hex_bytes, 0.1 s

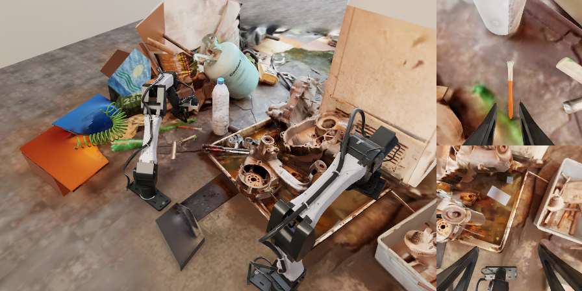R 402 662 565, 30 88 38, 79 0 -61, 92. L -166 910 1223, 44 89 -11, -22 -1 -97, 33. Camera 969, 0 67 74, 100 0 0

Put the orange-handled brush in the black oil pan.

8008008008008008000008008008007F7801801A6F
